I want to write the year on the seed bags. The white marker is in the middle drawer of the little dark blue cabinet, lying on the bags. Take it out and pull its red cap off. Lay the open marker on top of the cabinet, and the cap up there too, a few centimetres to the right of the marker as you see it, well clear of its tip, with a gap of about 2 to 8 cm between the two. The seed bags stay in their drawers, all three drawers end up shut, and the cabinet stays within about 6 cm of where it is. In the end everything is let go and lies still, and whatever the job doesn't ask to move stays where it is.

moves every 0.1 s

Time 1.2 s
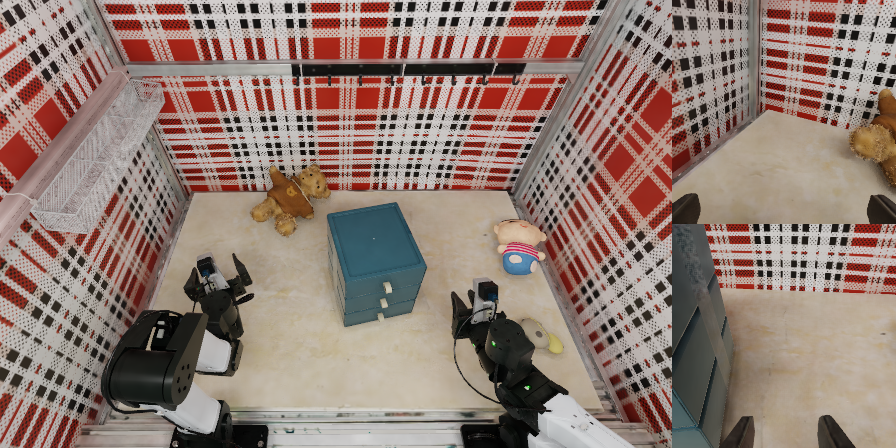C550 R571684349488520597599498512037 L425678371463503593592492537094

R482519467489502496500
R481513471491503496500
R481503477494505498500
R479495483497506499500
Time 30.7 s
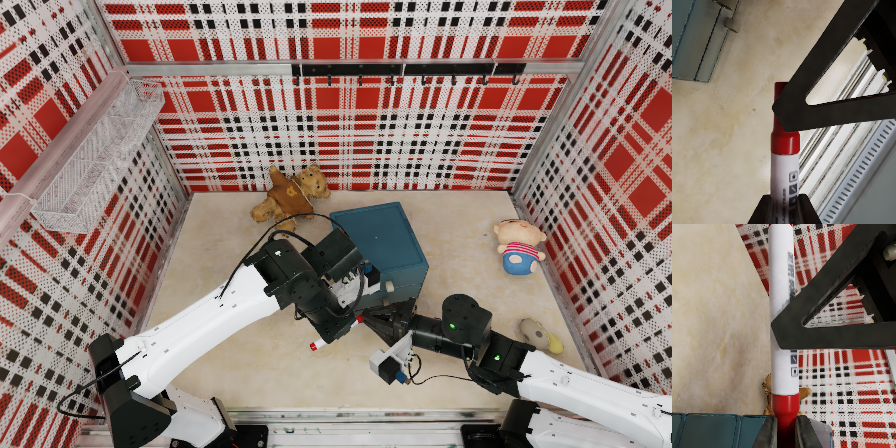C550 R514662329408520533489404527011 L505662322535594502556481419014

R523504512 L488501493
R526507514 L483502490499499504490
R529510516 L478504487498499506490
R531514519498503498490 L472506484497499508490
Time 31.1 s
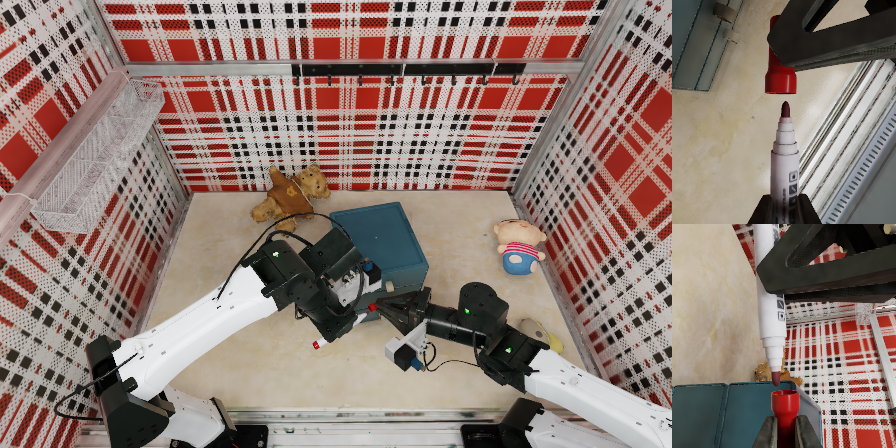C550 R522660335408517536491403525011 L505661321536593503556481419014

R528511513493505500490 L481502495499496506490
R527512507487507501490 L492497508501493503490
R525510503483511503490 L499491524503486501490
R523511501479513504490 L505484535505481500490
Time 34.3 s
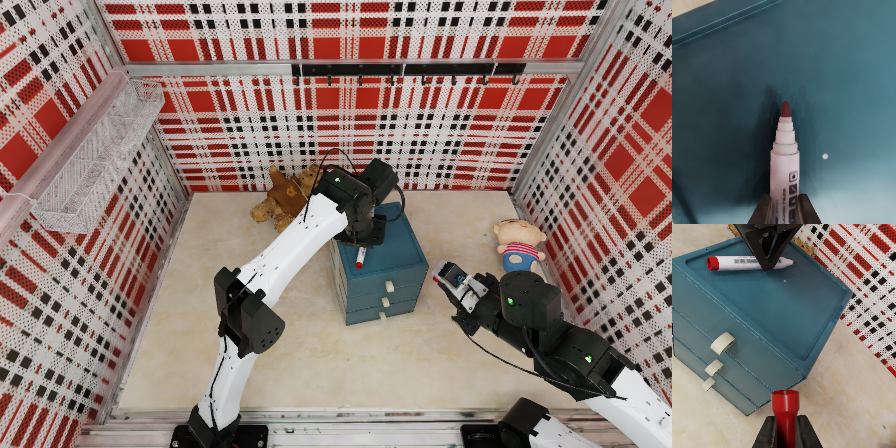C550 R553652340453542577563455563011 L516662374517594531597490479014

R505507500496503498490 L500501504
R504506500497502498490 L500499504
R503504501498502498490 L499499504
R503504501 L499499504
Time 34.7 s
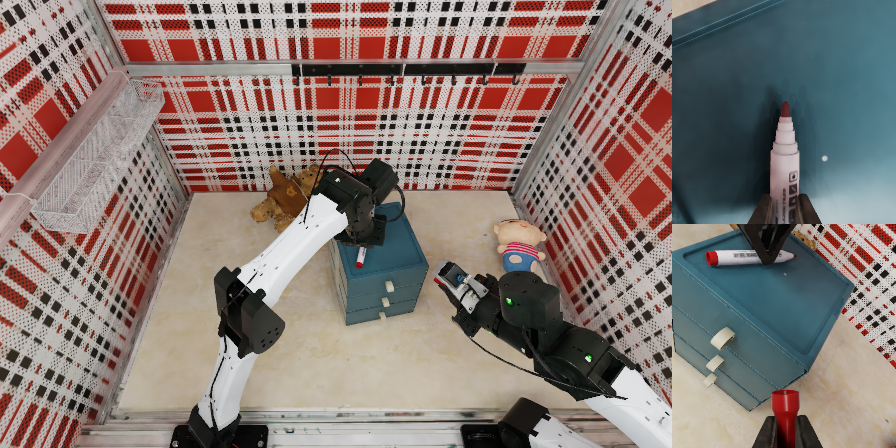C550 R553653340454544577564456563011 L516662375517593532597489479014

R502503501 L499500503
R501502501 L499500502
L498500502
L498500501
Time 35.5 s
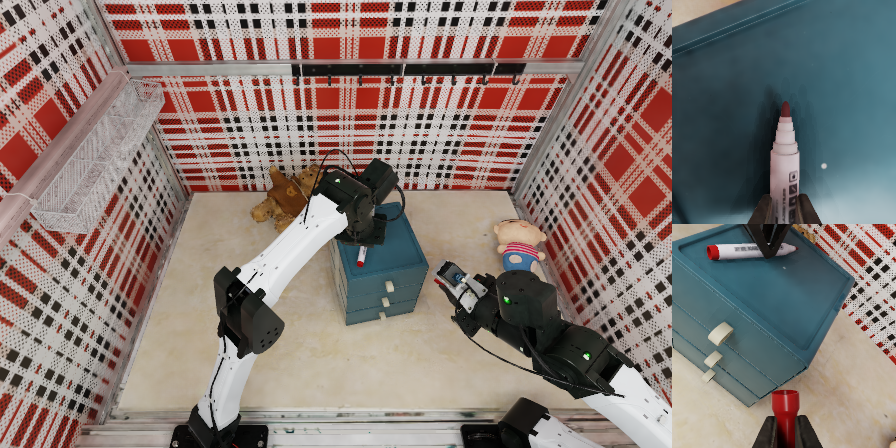C550 R554654340455545577564456563011 L516662376517593533597489480014

L498500499
L498500499
L498500499
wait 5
L499500499499500500523
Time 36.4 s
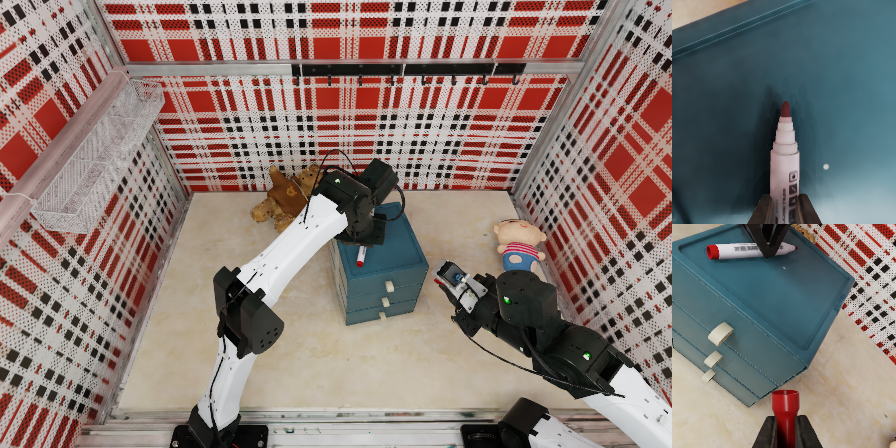C550 R554654340455545577564456563011 L516662376517593534598489481015

L499500499499500500523
L499500499499500500520
hold
hold
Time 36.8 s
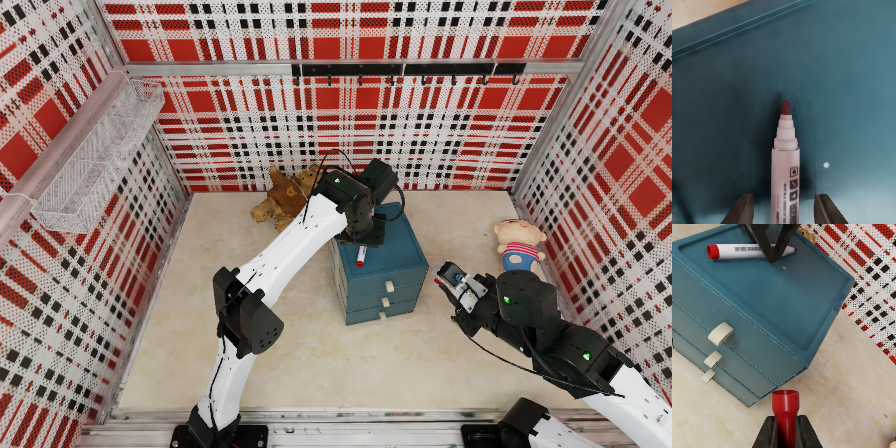C550 R554654340455545577564456563011 L516662376517593534598489481035

hold
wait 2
L500498498
L500495497501500500500
R497500505498502501490 L500490495503500499500
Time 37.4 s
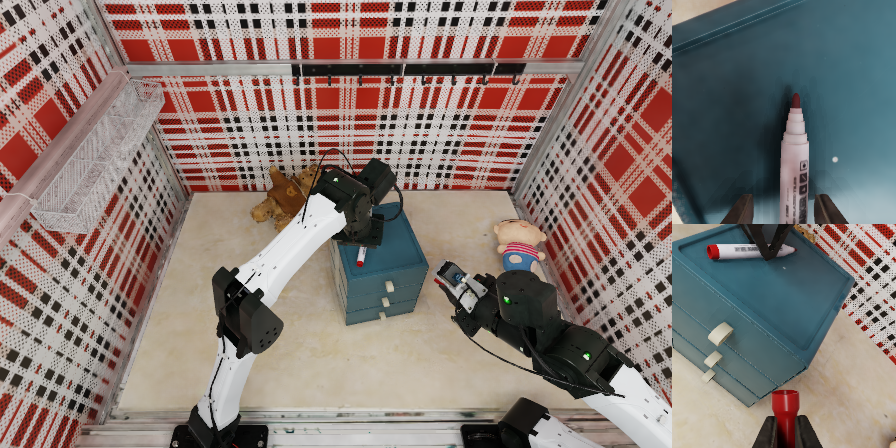C550 R554654340455545577564456563011 L515662375515593532598490481035

R495500510495505502490 L501484494505500498500
R489501519491510504490 L498474489509500497500
R486503526488514506490 L496464486512500496500
R485504527487516506490 L488463482515503495500
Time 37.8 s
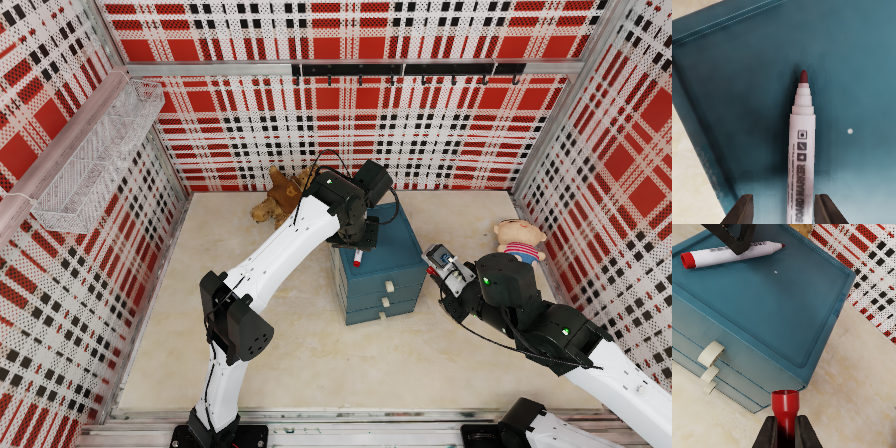C550 R550654346461551576571464561011 L510658371513593535598493482035

R487503525487517507490 L482464483517507494500
R491502519489515506490 L481472488516508495500
R493501516490514506490 L481475494517512495500
R493503516489514505490 L479480497517513496500
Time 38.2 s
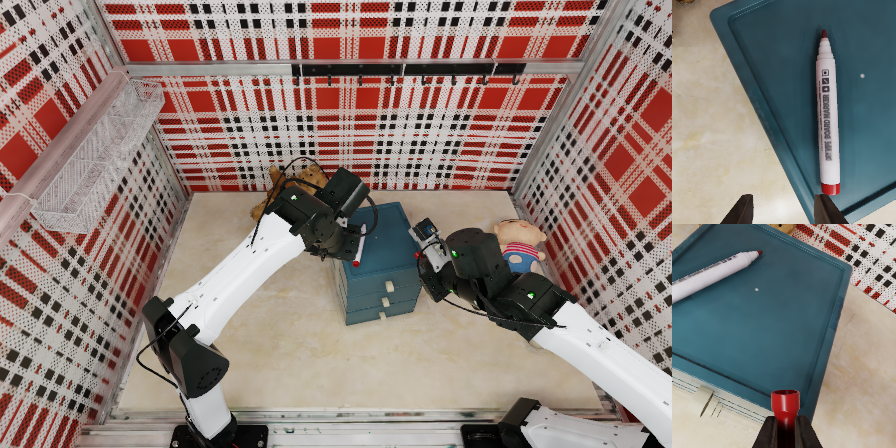C550 R545654354468557575581475553011 L500652363517589543597494475035

R492507516488513504490 L476485496515515498500
R491509518486515504490 L477481494516516497500
R491509520485516504490 L479479492516518496500
R494508515487514503490 L488482495514516496500
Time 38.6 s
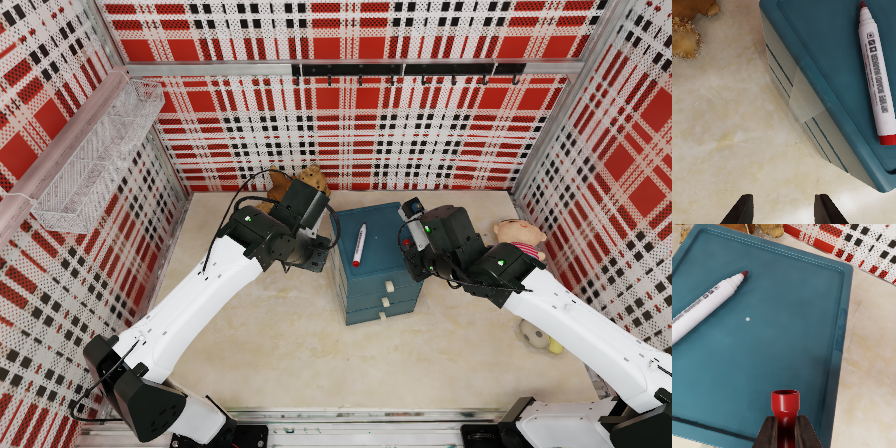C550 R539654362474564572588486545011 L486650358519585549594498466035

R495510517486515503490 L495483497512515496500
R496511516485515503490 L501487501511513496500
R496511515487513502490 L504491502508511497500
R500517511489511501490 L508491503507509496500
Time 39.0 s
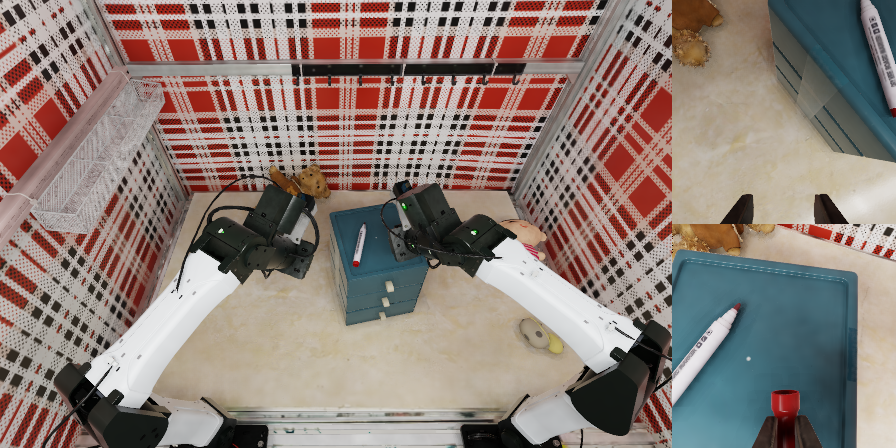C550 R534654369479570568594495534011 L482648356523583551591500459035

R503520507490508500490 L512489505507507495500
R503518507492506500490 L513491505506506495500
R502516507493505499490 L512491505506505495500
R501515503495503499490 L512490506506505495500
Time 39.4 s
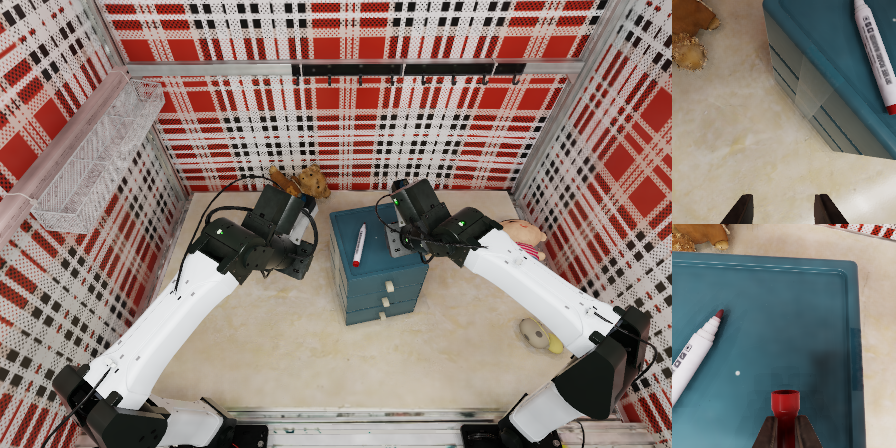C550 R534658372483574565596497529011 L482648356524582551590500457035

R501515501496501499490 L511490506506504495500
R502515501496501499490 L510490505505503496500
R502516501497500499490 L507493504504502497500
R502519500496500499490 L505496503503502498500
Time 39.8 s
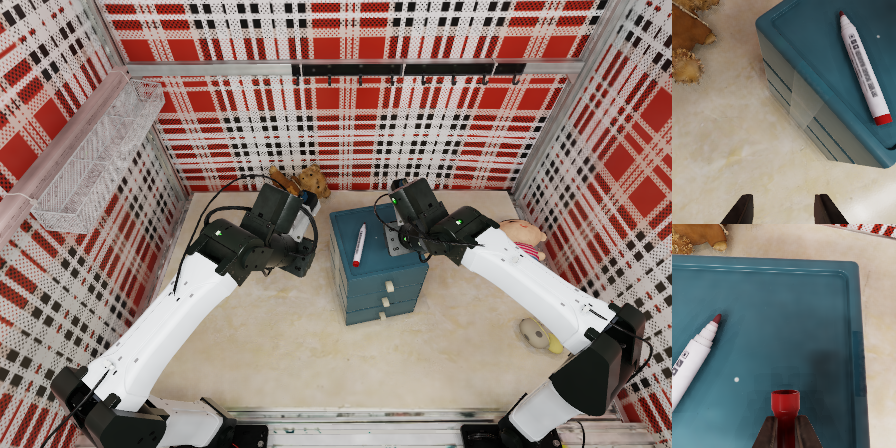C550 R534658373483574565596498528011 L484646357528579554589499454035

R502521499496500498490 L503498502
R503520498496500498490
R503518498496500498490
R503516498496500498490
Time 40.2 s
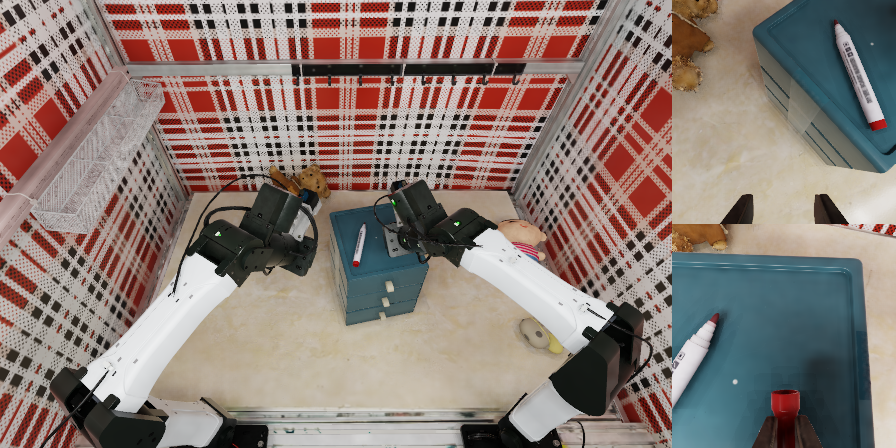C550 R534660373483574565596498528011 L485646357530578555589499454035

R503515498496500498490
R503516498496500498490
R503516497496500498490
R503514497497500498490
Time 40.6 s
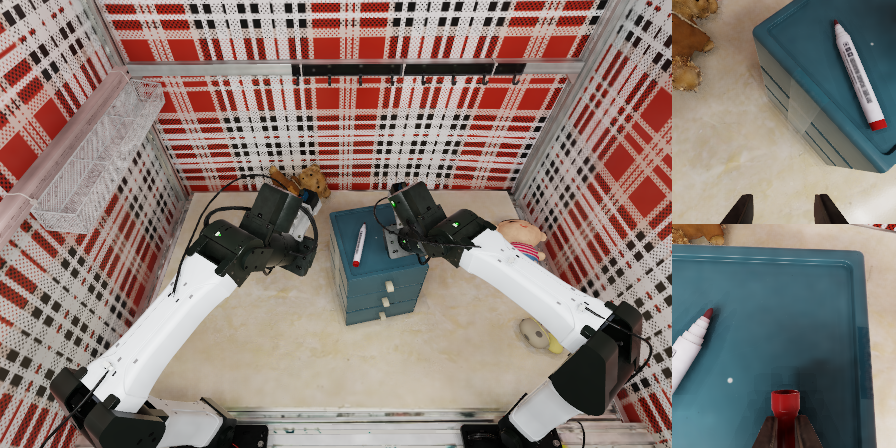C550 R534662373484575564596498528011 L485646357530578555589499454035

R501509498
R500503499
hold
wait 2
R500500500500500500528
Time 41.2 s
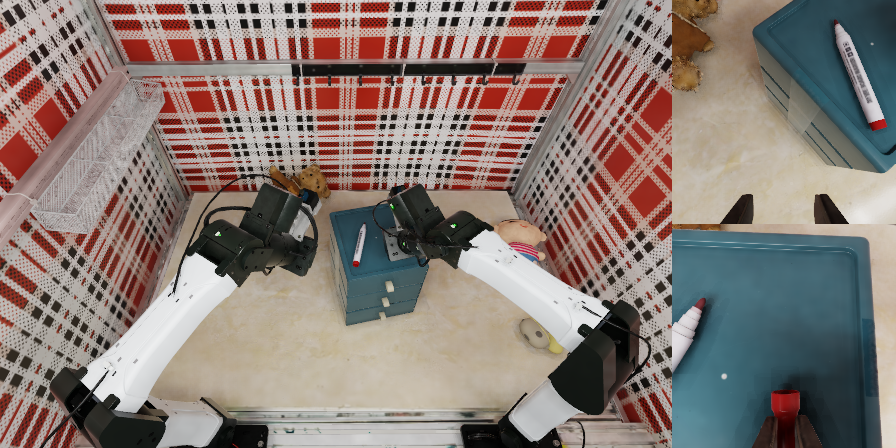C550 R534663372484576563596497528014 L485646357530578555589499454035

R500500500500500500528
R500500500500500500521
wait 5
R501498498
R501495497501500500500
R502491495502500501500
R502486492504500501500
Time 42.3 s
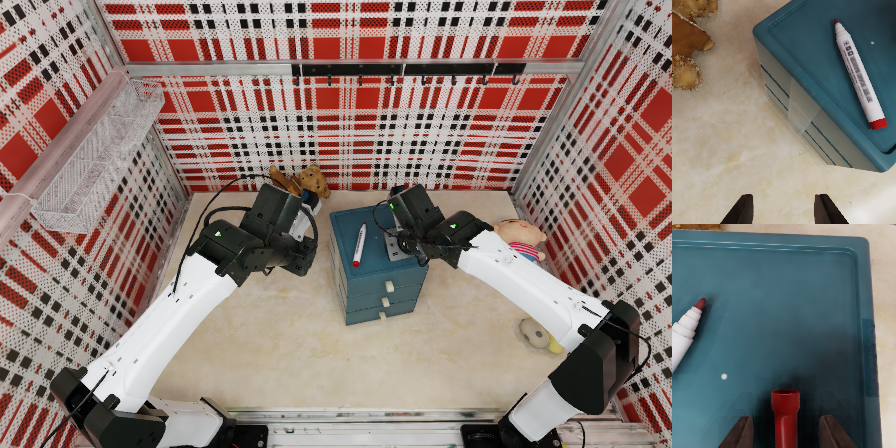C550 R534664372484576563596497528038 L485646357530578555589499454035

R504476487507500502500
R506466484510500503500
R506453478511500503500
R507447474510501502500
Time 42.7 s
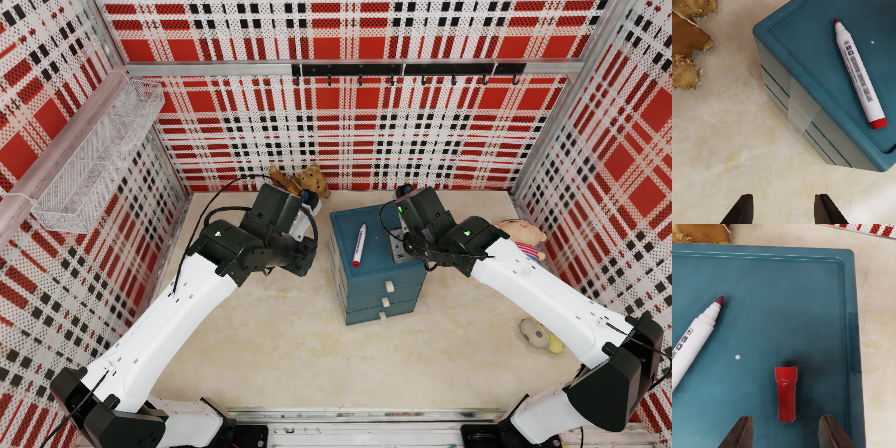C550 R535656368481571567596498528038 L485646357530578555589499454035

R508449472507501501500
R509449472505502500500
R511457476503502499500
R511467479502502499500
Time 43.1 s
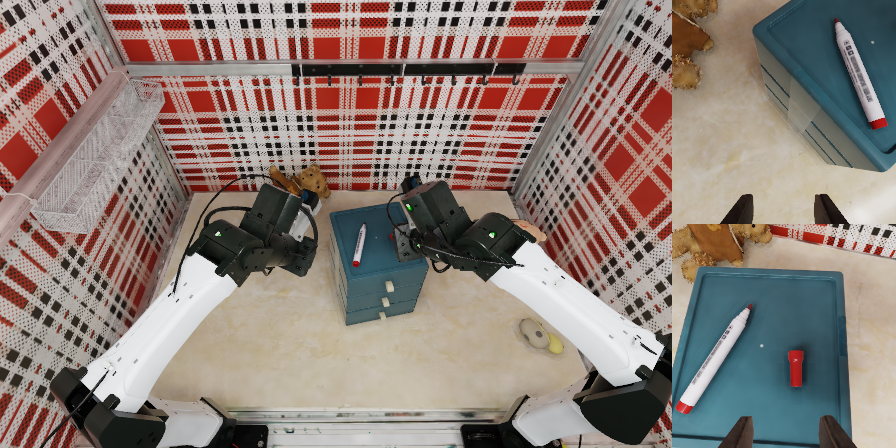C550 R535644361480568570596499529038 L485646357530578555589499454035

R511480485501502498500
R510487489
R508488492
R506487494503501500500
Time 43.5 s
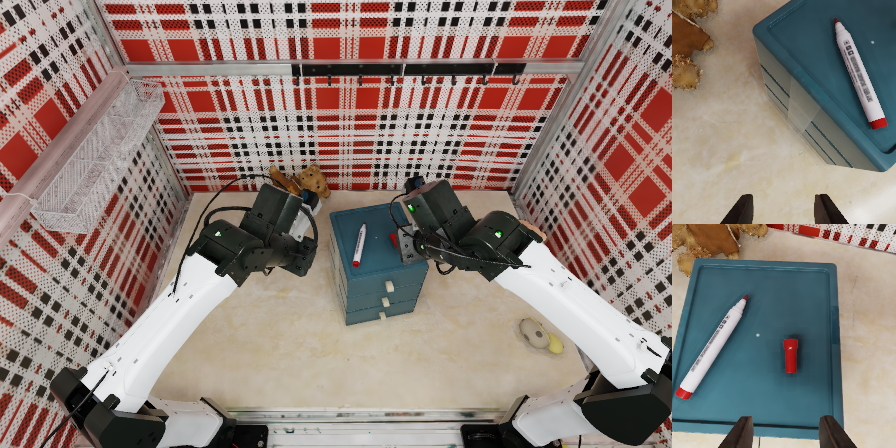C550 R536643359482570569596498528038 L485646357530578555589499454035

R505486495503501500500
R505485495504501500500
R504486496503501501500
R504490498
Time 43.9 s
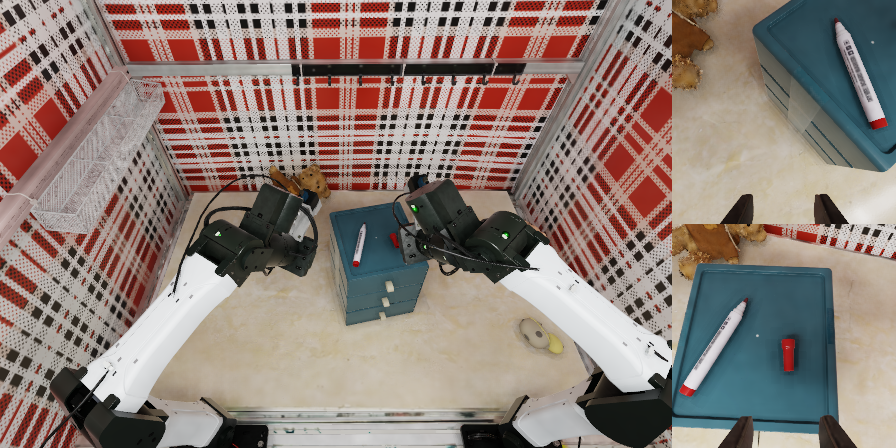C550 R537640358482568571596497527038 L485646357530578555589499454035

R502495499
hold
R500503501
R499502501
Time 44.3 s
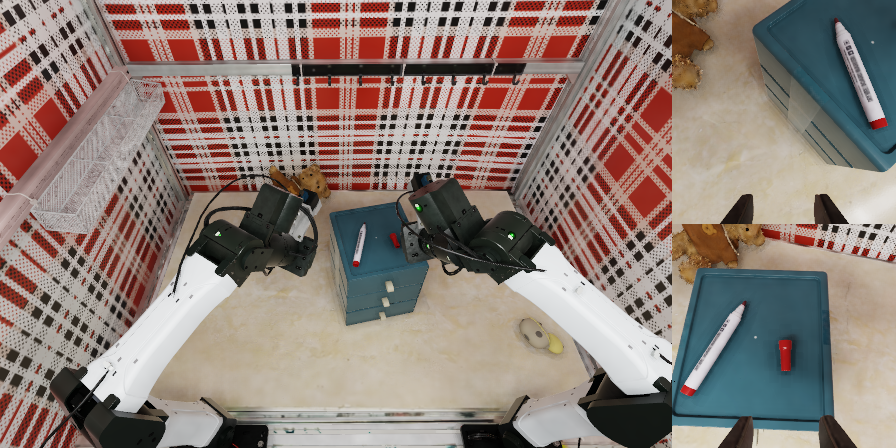C550 R538639358482568571596497527038 L485646357530578555589499454035

R499502501
R499502501
R499502501
R499502501
R499502501
R499502501
R499502501
R499502501
R499502501
R499502501
R498502500
R498501500
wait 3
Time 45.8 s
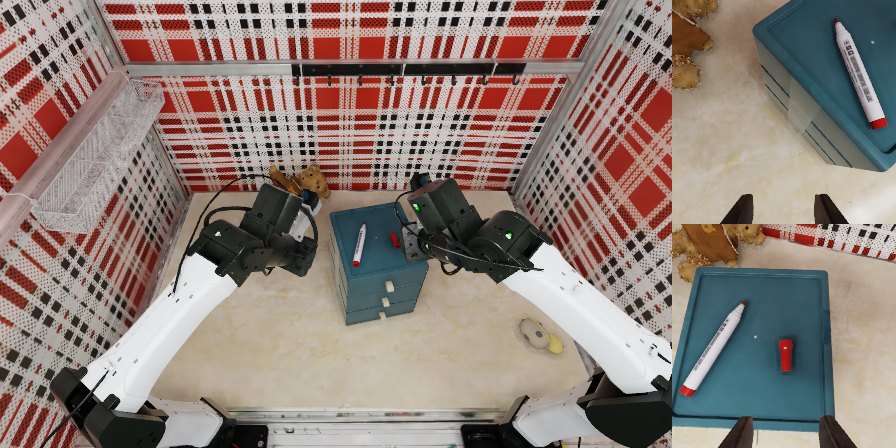C550 R538640358482568571596497527038 L485646357530578555589499454036

hold
hold
hold
hold
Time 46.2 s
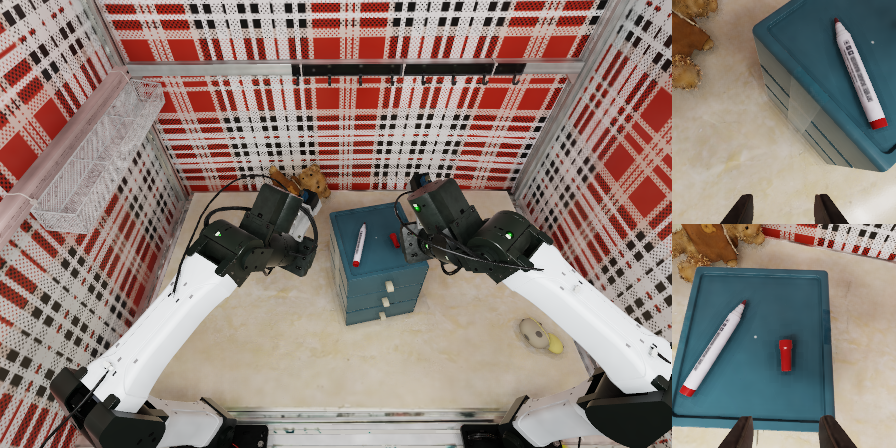C550 R538640358482568571596497527038 L485646357530578555589499454036

hold
hold
hold
hold
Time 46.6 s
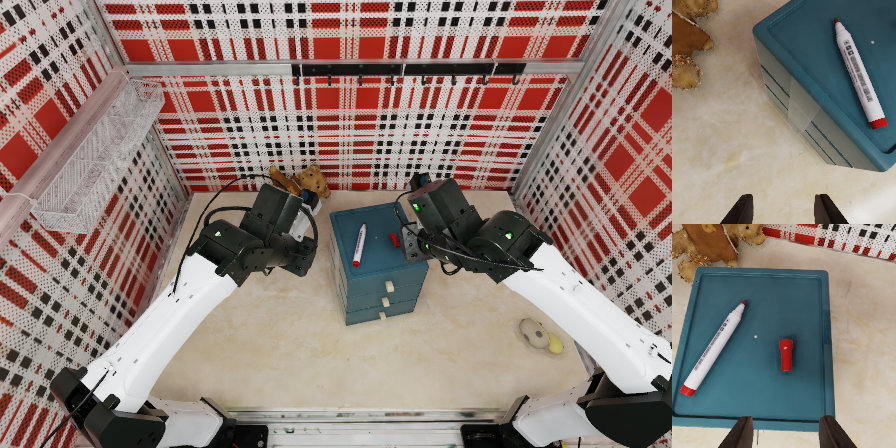C550 R538640358482568571596497527038 L485646357530578555589499454036

done
